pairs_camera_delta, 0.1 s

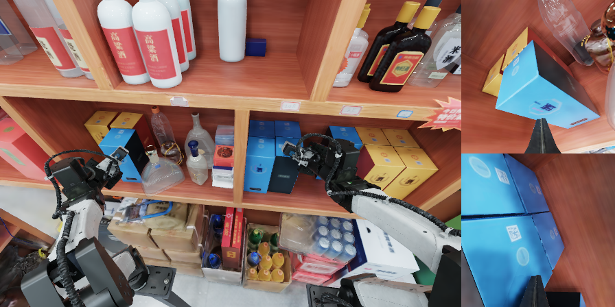R 235 -18 689, -28 -47 84, 41 -85 -33, 0. L -404 24 690, -5 -49 87, 69 62 38, 0. Camera 734, 0 -68 -73

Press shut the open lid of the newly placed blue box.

R: position x=-4 y=+26 z=+17 rotation rx=-3.4 ry=-0.8 rz=-0.7 | L: position x=+0 y=+0 z=+0 rotation rx=+0.0 ry=+0.0 rz=-0.1
